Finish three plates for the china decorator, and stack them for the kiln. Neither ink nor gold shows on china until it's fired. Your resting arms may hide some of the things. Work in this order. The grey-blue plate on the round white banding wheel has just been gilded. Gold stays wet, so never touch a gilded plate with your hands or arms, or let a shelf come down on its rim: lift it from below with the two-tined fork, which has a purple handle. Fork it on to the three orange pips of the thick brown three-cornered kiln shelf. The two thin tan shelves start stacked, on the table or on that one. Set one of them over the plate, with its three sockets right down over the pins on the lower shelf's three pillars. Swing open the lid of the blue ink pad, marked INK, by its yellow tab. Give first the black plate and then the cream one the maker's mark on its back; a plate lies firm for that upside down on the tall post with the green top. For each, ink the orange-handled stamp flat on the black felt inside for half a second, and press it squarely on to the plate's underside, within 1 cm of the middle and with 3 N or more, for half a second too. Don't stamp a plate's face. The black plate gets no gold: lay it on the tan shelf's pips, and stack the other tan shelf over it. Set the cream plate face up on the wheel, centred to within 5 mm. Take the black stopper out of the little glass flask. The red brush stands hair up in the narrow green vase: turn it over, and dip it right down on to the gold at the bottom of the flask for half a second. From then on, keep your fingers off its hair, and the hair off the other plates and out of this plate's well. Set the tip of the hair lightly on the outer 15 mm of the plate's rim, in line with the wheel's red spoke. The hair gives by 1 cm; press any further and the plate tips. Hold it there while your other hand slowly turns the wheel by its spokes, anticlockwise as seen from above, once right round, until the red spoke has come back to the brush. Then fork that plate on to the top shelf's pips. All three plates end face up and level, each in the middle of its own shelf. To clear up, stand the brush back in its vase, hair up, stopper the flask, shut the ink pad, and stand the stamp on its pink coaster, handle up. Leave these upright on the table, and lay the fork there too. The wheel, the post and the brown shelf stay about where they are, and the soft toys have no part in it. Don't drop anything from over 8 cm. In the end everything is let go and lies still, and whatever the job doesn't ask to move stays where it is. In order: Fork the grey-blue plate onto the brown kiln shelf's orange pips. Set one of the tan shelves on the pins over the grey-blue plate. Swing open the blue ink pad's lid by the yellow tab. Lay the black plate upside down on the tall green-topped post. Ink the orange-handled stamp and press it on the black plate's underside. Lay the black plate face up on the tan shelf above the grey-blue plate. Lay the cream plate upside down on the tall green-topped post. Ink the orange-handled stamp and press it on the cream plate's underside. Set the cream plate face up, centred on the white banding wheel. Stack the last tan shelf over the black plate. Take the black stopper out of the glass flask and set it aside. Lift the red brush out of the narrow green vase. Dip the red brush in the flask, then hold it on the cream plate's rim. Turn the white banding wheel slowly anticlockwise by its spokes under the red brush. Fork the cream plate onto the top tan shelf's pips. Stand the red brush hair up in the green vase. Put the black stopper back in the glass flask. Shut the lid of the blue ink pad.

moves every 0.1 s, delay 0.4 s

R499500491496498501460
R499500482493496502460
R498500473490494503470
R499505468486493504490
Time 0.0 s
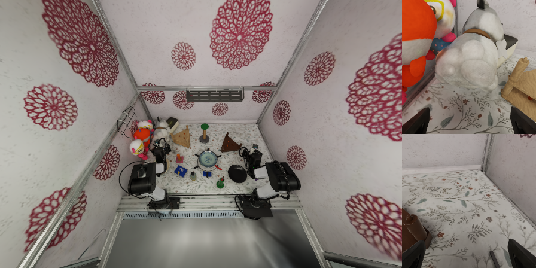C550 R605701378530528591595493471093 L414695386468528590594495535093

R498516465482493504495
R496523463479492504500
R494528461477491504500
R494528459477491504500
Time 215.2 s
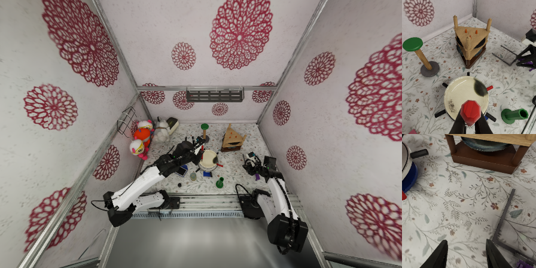C550 R585699341467572561591508540043 L499649342560552561572498431011

R518523496492510496500 L504506506503501498490
R508521501493504498500 L504497504503501498490
R507512502496504498500 L503498503
R509502503499504497500 L502501502
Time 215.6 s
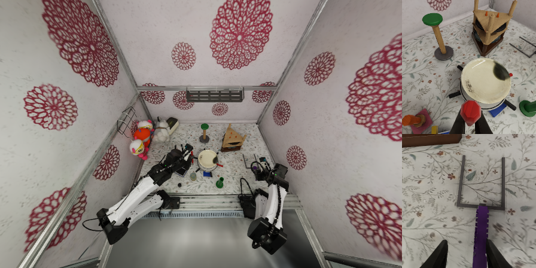C550 R602701331495579562600502506043 L486665343554553566578498438011

R508500503499504497500 L501502502
R506501502499503498500 L501503502
R505501501499503498500 L501503501
R505501501 L501503501
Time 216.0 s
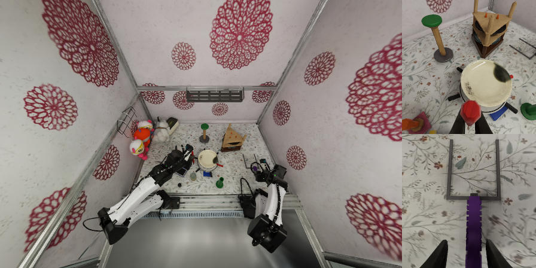C550 R603707330498582557600502502043 L487665343555550567578498438011

R503501500 L500502500
hold
hold
hold
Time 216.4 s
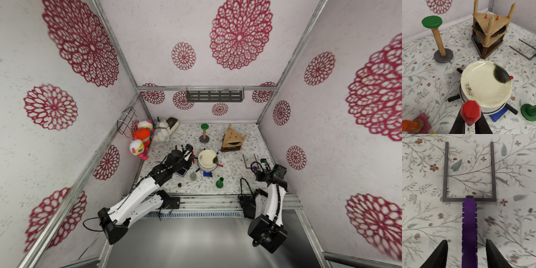C550 R605706330500582558600500500043 L487665344555550567578498438011

hold
R501504507501500500500
R504508513502501499500
R504514517
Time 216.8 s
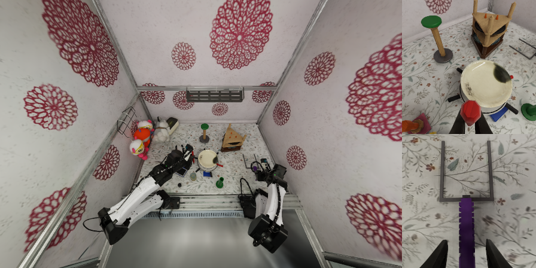C550 R605707330502582557600499498043 L487665344555550567578498437011

R505516519503501498500
R505514518503501498500
R505513517503501498500
R504506512503501498500
R503501507503501498500
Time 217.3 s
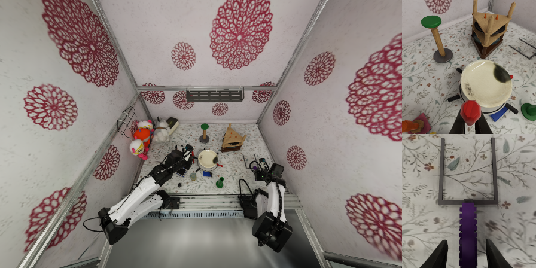C550 R605711333500583556600500499043 L487665344555550567578498437011

R503497504503501498489
R502497503502501499489
R501498502502500499493
R501498501
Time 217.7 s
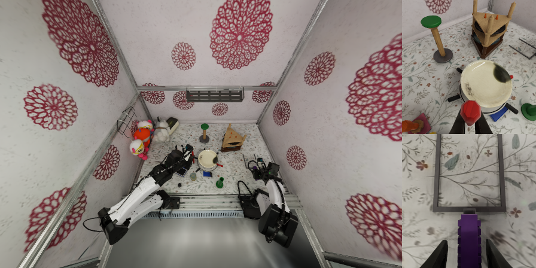C550 R605717336500584555600501500043 L487665344555550567578498437011

hold
hold
hold
hold
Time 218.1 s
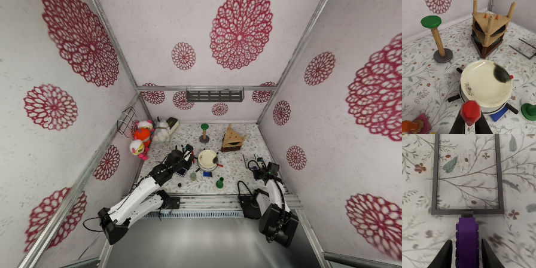C550 R605716337501583556600500499032 L487665344555550567578498437011

R500500500500500500477
R499500500500500500477
R499500500500500500488
R500500500500500500489
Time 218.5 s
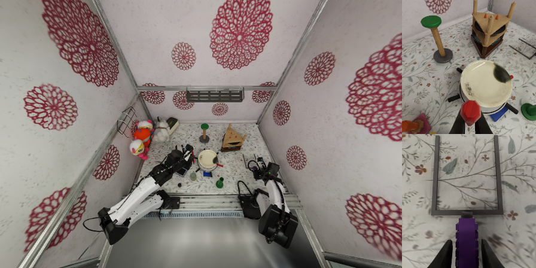C550 R605716337501582557600499499032 L487665344555550567578498437011

R500500500500500500489
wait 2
R498492497498500501490
R497484495497500502490
R496473494496499502490
R497463495497498502490
R493458492496494503490
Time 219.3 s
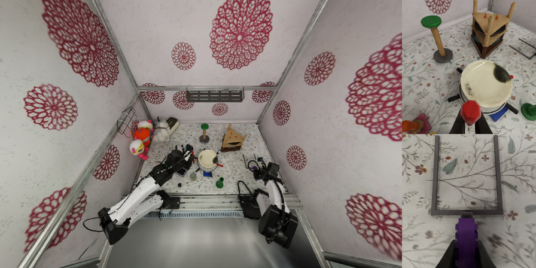C550 R605716337501582557600499499021 L487665344555550567578498437011

R488459486493490505490
R480462478490486508490
R474464473489483511490
R466464466488479513490
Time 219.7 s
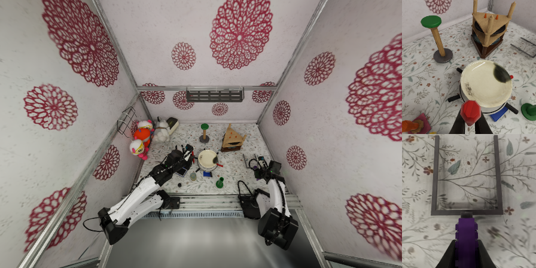C550 R605709335500584554600501499021 L487665344555550567578498437011

R460461462487476515490
R456456462489473515490
R455454463491471515490
R456448482508474514490
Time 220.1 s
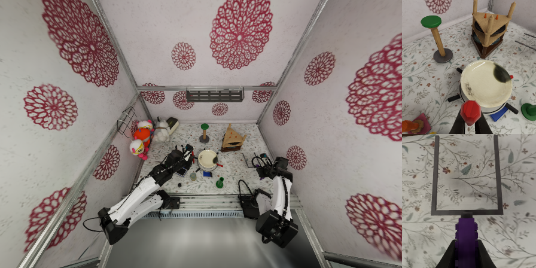C550 R602696331492587548599504510021 L487665344555550567578498437011

R458442500524479514490
R462464506528479509490
R466486506527478504490
R467519494517472498490
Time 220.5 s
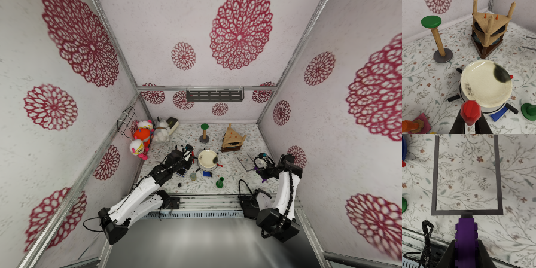C550 R593684323475590536594514532021 L487665344555550567578498437011

R468542486509468494490
R472546485504470492490
R478541487502474491490
R484529495502482492490
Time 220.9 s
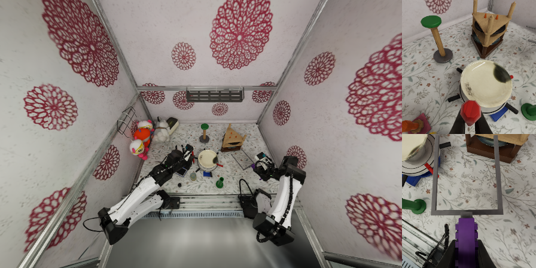C550 R584676323463579549585507552021 L487665344555550567578498437011

R486523500501488494490
R486512506501495497490
R486505509500500500490
R486499514501505502490
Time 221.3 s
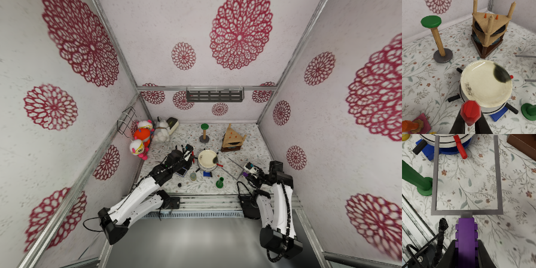C550 R575692317454581536563501577021 L487665344555550567578498437011

R485496517501507502490
R484496515500505502490
R483497513500503502490
R489498511499503501490
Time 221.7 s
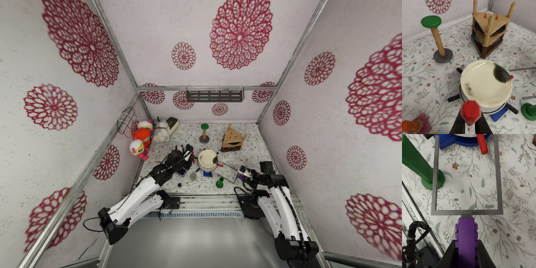C550 R569697317453583530553498585021 L487665344555550567578498437011

R495498509500503501490
R499497507500504501490
R499497505501503501490
R499497504
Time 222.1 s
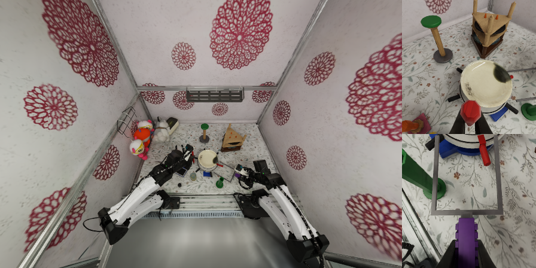C550 R564697319452583530552499585021 L487665344555550567578498437011

R499497503
R499497502
R499498502
R499498501
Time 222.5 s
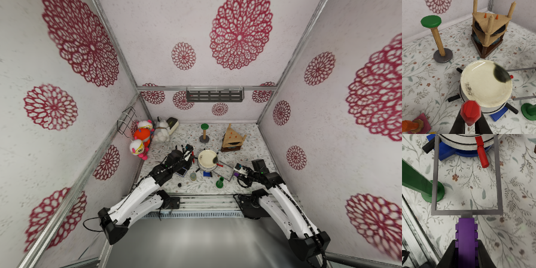C550 R563697320453583531554500584021 L487665344555550567578498437011

R499498501
hold
hold
hold
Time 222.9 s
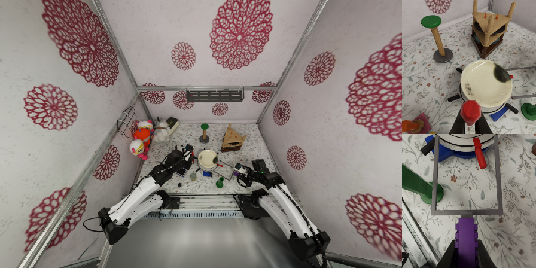C550 R563697321453583531555500583021 L487665344555550567578498437011

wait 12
R496499504500501501490
R492499509501502501490
R488499512
R487498514502503501490
R485497517502504501490
R484496520503505501490
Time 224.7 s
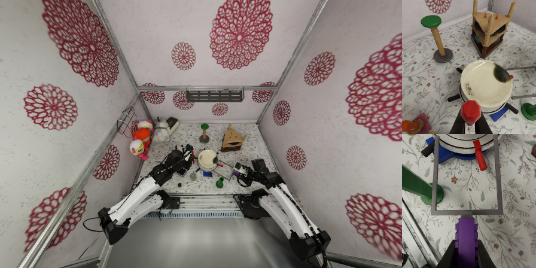C550 R562697321453582531555500584021 L487665344555550567578498437011

R480495523503505501490
R478495524504505502490
R476495525504504502490
R476494526504504502490
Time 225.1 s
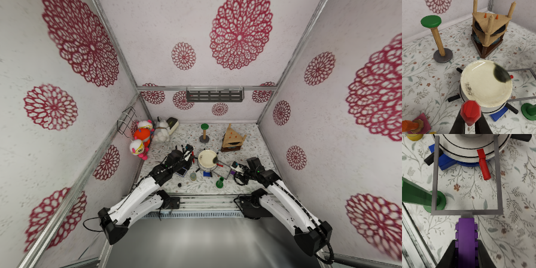C550 R557697323452582530553501585021 L487665344555550567578498437011

R475494526504504502490
R475493525504503502490
R478494521504503502490
R482493518504503502490
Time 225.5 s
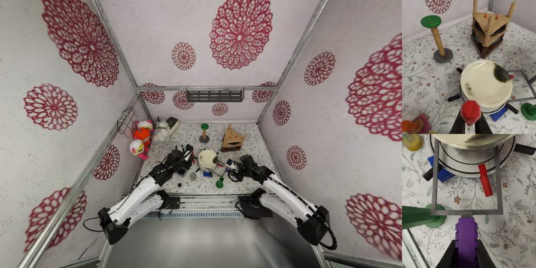C550 R550698328452583529553501585021 L487665344555550567578498437011

R486495515503502501490
R490496513503502501490
R494497509502502501490
R498497506502502501490
